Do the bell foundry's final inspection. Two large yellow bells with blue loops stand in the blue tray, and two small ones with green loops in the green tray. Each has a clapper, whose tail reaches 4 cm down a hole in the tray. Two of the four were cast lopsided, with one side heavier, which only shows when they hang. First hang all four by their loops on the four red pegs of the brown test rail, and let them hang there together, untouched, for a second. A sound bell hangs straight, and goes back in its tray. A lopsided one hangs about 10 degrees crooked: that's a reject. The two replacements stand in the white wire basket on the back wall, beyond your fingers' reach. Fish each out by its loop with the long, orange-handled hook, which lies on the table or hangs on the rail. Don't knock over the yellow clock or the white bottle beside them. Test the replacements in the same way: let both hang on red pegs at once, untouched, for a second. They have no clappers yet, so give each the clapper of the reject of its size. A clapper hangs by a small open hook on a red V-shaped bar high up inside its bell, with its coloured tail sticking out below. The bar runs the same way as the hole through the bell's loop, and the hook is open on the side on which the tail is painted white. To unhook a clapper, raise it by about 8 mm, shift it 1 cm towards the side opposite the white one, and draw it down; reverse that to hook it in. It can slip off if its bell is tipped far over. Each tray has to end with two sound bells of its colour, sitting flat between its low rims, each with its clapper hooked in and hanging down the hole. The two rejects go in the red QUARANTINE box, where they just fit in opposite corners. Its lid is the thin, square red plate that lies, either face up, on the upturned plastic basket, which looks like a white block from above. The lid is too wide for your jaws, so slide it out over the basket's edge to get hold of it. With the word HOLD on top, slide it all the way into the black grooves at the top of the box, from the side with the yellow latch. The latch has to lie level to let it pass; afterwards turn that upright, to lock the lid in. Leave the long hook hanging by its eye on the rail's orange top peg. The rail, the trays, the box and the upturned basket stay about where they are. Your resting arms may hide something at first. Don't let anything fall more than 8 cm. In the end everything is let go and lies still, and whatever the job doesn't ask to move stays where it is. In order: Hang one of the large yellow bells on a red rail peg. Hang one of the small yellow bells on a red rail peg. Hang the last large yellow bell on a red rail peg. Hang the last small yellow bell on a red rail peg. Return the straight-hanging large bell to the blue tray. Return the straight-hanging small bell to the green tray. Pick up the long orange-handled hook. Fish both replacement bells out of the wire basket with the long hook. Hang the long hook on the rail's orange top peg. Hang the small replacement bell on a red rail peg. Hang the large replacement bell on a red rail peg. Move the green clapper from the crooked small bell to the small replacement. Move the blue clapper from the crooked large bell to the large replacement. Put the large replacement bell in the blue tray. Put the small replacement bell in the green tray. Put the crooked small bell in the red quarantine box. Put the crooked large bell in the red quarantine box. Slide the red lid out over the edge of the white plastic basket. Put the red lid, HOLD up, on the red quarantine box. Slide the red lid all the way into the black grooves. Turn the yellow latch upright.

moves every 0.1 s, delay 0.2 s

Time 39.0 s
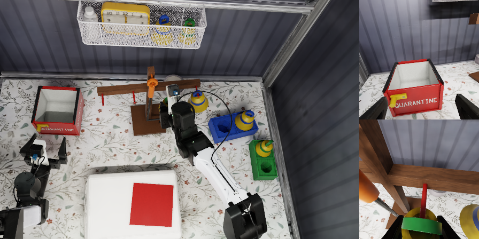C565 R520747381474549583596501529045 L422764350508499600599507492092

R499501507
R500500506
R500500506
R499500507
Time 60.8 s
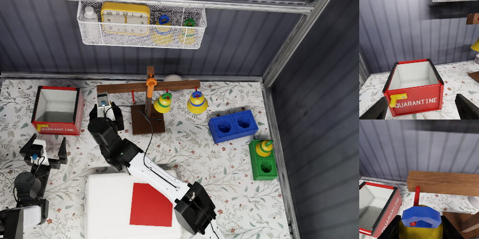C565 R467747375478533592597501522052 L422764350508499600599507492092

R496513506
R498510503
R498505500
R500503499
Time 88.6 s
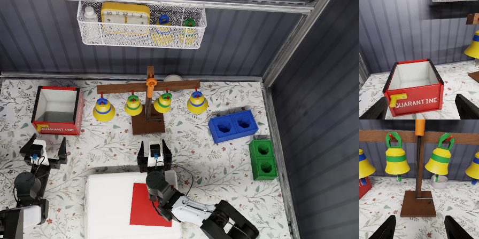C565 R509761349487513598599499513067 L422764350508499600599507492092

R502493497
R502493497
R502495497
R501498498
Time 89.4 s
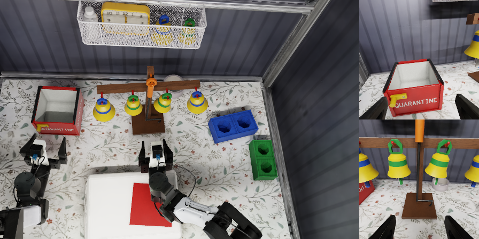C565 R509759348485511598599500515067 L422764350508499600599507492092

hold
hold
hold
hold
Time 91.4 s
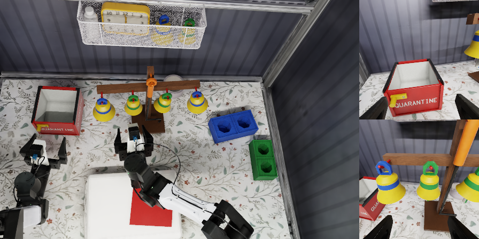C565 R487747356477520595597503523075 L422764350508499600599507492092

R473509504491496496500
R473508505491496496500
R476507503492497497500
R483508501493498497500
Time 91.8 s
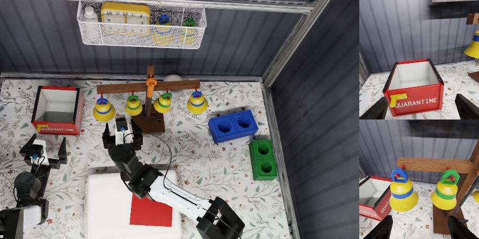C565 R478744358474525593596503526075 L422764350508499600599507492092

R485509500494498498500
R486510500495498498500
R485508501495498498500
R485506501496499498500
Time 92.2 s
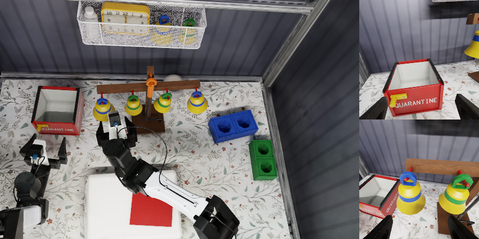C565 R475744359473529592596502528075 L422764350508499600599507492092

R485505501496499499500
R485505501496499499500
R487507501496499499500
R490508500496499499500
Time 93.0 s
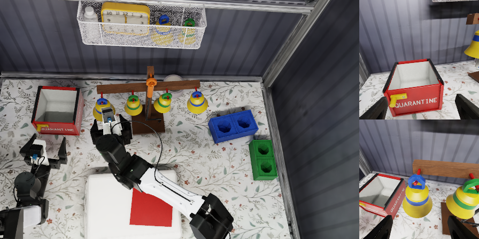C565 R471743360471532590596502530075 L422764350508499600599507492092

R494506499
R496504499
hold
hold
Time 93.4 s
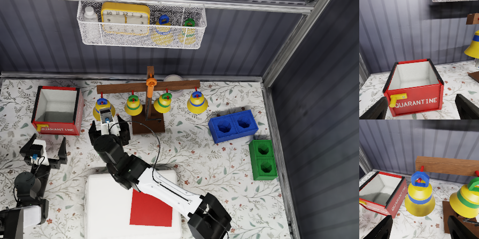C565 R469745360471534589595502530075 L422764350508499600599507492092

hold
hold
hold
hold
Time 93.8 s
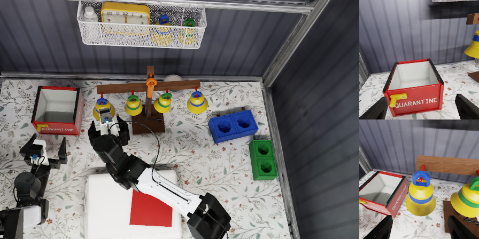C565 R469745360471534589595502530075 L422764350508499600599507492092

R500503513
R498506526
R496510536
R498513539500501499500
R499512531
R497510523
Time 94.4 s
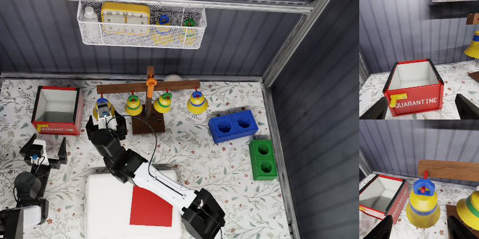C565 R467747369471533590596504529075 L422764350508499600599507492092

R496507517
R496505515
R499505512
R501505508
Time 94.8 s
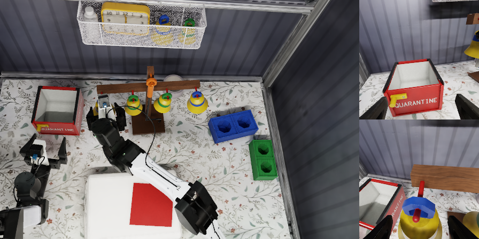C565 R464749375471533590596505529075 L422764350508499600599507492092

R504504506
R504503504
R503503503
R503503503
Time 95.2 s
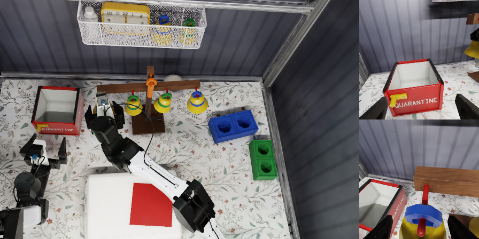C565 R464750376471534590596504529075 L422764350508499600599507492092

R503502503
R503502503
R502502502
R501501501500500499460
R500500500500500499460
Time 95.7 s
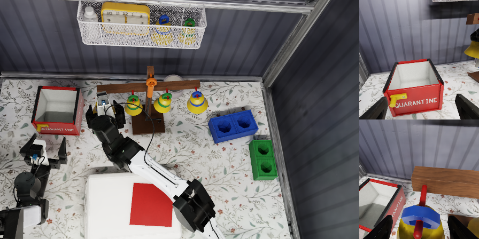C565 R465751377471534590596503529075 L422764350508499600599507492092

R500500500500500500460
R500499500501500500460
R500499500501500500460
R500499500501500500460
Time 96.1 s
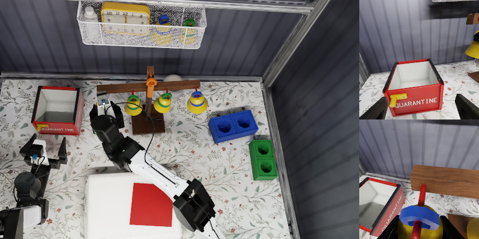C565 R465751377471534589595502530053 L422764350508499600599507492092

R500495500
R501491500
R501487500
R501482500
R500483500
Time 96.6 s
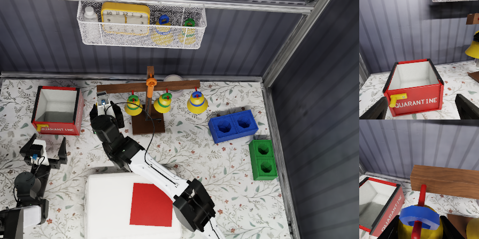C565 R465751377472535589595501530053 L422764350508499600599507492092

R500484500
R500489500
R501491500
R500489501
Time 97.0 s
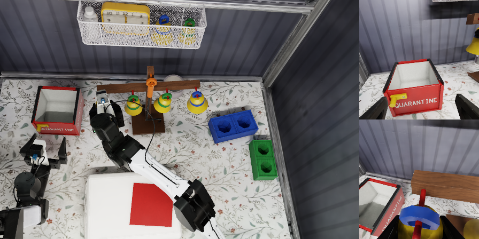C565 R465749377472536589595501530053 L422764350508499600599507492092

R500489501502501502490
R500489501502501503490
R500492501
R501495501
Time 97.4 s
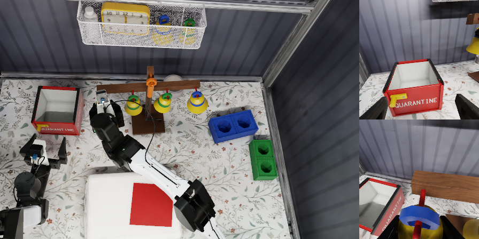C565 R465748377472535589595501530053 L422764350508499600599507492092

R501495500
R501495500
R501495500
R501495501
R501496500
R501497500
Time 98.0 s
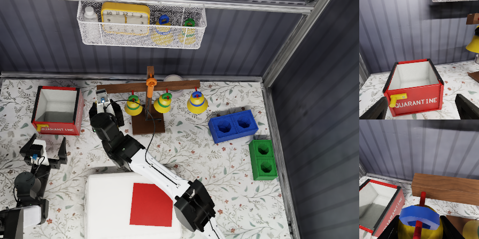C565 R465747377472534589595501530053 L422764350508499600599507492092

R501497500
R501498500
R501498500
R501498499
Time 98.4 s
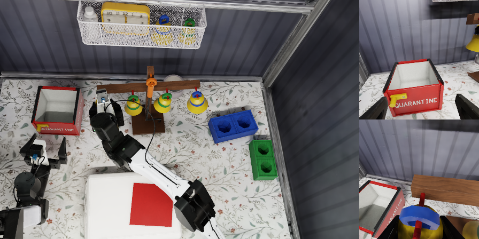C565 R465747377472534590596502529053 L422764350508499600599507492092

hold
hold
R501498500
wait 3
R499498495
R497498492500499500490
R498498490
R498496488
R497493486
R497492486
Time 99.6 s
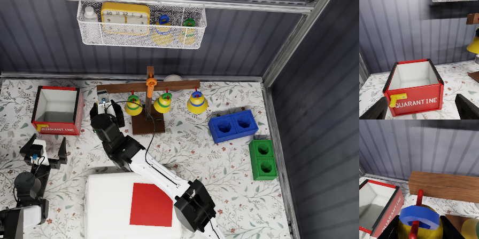C565 R466748376473534590596501529053 L422764350508499600599507492092

R497493486
R497495487
R497496487
R497496487
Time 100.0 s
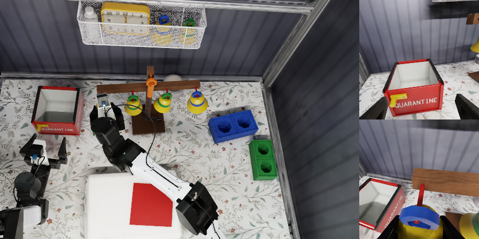C565 R466747373472534590596502529053 L422764350508499600599507492092

R498496487
R498496487
R499495475
R500494463
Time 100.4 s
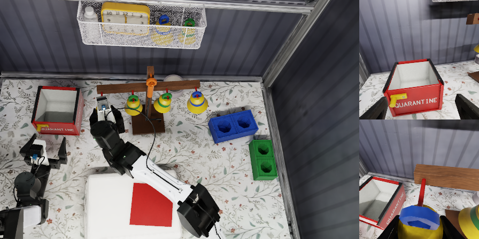C565 R466747371472534590596502529053 L422764350508499600599507492092

R499494467
R511491475
R526492484501501501490
R540497485
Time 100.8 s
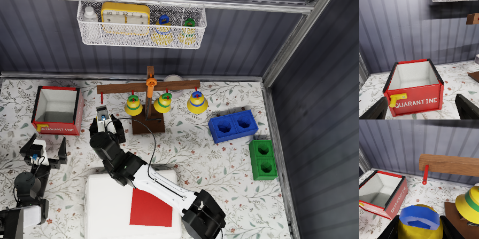C565 R466746361470534589595502531053 L422764350508499600599507492092

R544495489
R543494492501502501490
R541494492
R527497494
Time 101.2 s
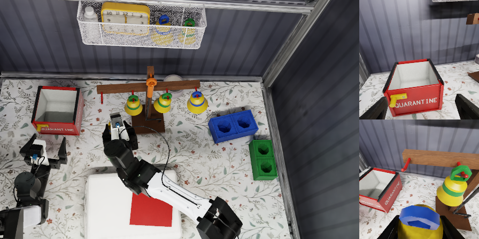C565 R482745357474534590596502527053 L422764350508499600599507492092

R526500493
R527502492499496499490
R534505490498496498490
R525502493499496499490
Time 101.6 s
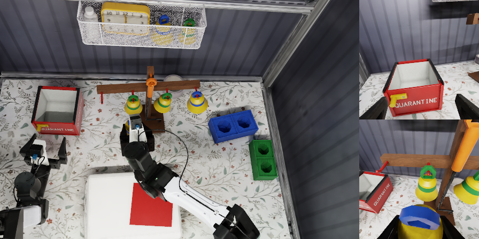C565 R494743355476533591597503524053 L422764350508499600599507492092

R525501493499496499490
R526503492499496499490
R533506489498496498490
R524505492498496498490
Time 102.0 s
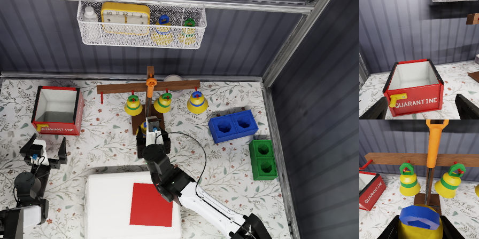C565 R506743353477532592597504523053 L422764350508499600599507492092

R524503493499496498490
R525505492498495498490
R532509489497495497490
R525507492497495498490
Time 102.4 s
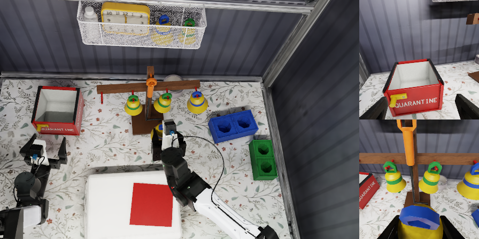C565 R518742352478532592598504522053 L422764350508499600599507492092

R524508493497495497490
R525513494496494497490
R531517493495494496490
R523515495495494496490
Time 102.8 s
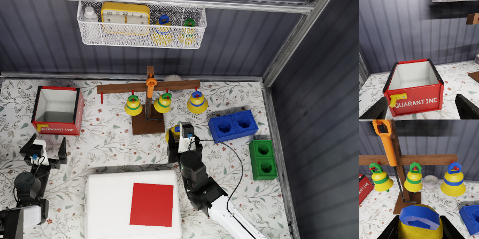C565 R530740350479530593598505520053 L422764350508499600599507492092

R520514498496493497490
R521517502495493497490
R528522505495493497490
R520518504496494498490
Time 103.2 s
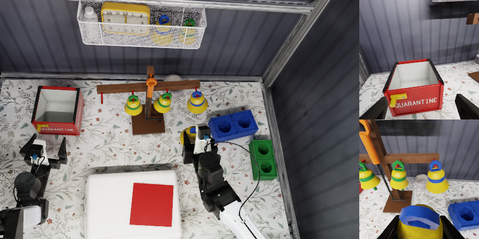C565 R543741351481530593598504519053 L422764350508499600599507492092

R516516507497492498490
R514514512498492499490
R522515518499493499490
R516517516498493499490
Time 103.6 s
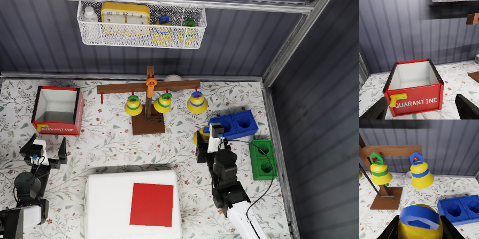C565 R554744354483532593598504517053 L422764350508499600599507492092

R512520517497492499490
R513519519498492499490
R519519524498492500490
R515514520499493500490
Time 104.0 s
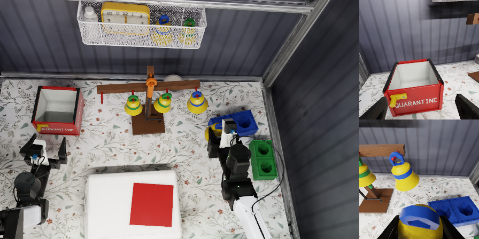C565 R564748359484533593599503516053 L422764350508499600599507492092

R514509522500493500490
R514503525502492500490
R521504529503493500490
R516505523502494499490
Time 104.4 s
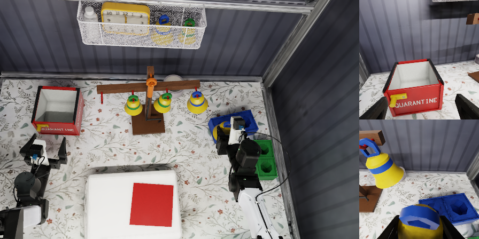C565 R573754365485536592599504515053 L422764350508499600599507492092

R515507522501493499490
R516507525501493500490
R523509529501493500490
R518510523501494500490
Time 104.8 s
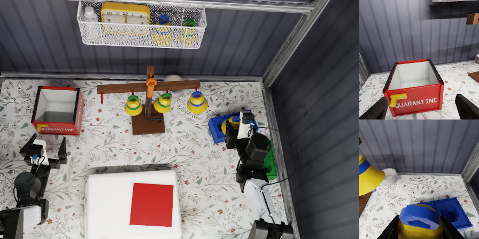C565 R582756372486535593599504514053 L422764350508499600599507492092

R516511522500494500490
R515510522501493500490
R517510524501493500490
R517511521500494500490
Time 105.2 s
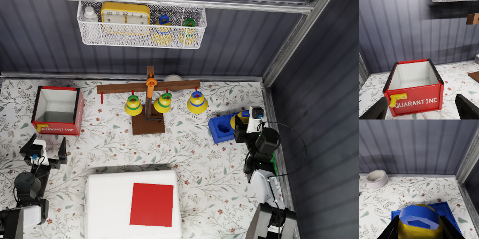C565 R591759378487535593599504513053 L422764350508499600599507492092

R509510515500494500490
R504509514500493500490
R502509512499493500490
R502510513499494501490
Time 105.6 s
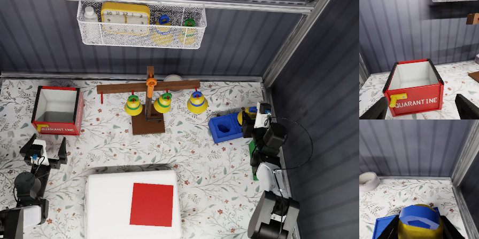C565 R598761383488534593599503512053 L422764350508499600599507492092

R502510511499494501490
R502512509498495501490
R501511509498495501490
R501511509498495501490
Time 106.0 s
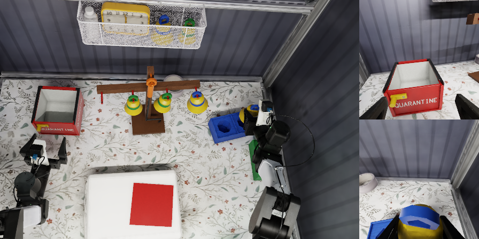C565 R601761385487534593599503513053 L422764350508499600599507492092

R500511509498494501490
R498512507498494501490
R496512506498494501490
R494512505498494501490
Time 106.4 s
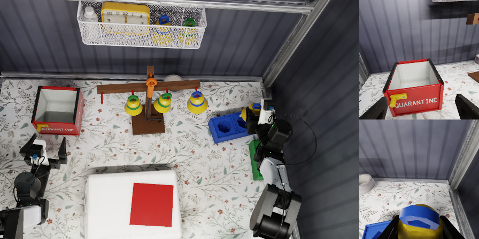C565 R603761387488533594599502512053 L422764350508499600599507492092

R494511505498494501490
R494510505498494501490
R494510505498495501490
R495509503498496501490
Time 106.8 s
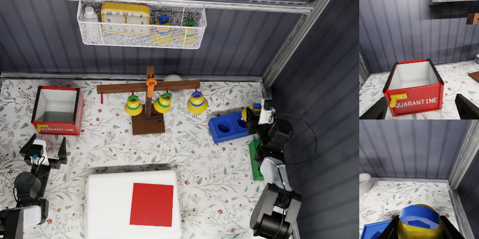C565 R602762387487533593599502513053 L422764350508499600599507492092

R496507501498497501490
R497504500
R499502500
R500502499
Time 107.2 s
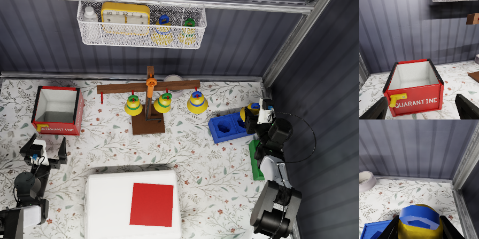C565 R601764388483534593598503517053 L422764350508499600599507492092

R500502499
R501502499
hold
hold
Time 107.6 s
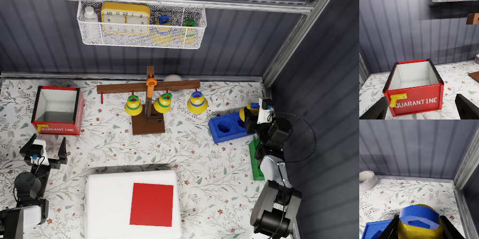C565 R601764388482535592598503518053 L422764350508499600599507492092

hold
hold
hold
hold
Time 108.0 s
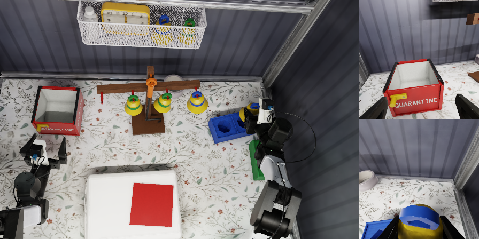C565 R601764388482535592598503518053 L422764350508499600599507492092

hold
R498507500
R495514501
R495523501
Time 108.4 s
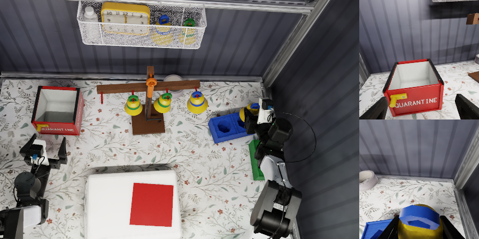C565 R601764388482535592598503518053 L422764350508499600599507492092

R497530499
R497525499
R497521499
R497514500
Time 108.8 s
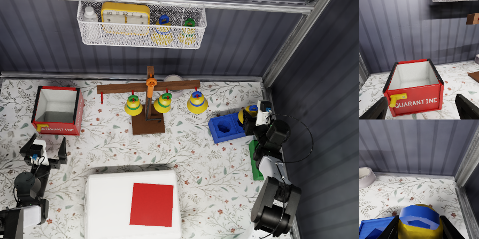C565 R601772388482536591598504517053 L422764350508499600599507492092

R497513500
R497512499
R496512499
R496511499
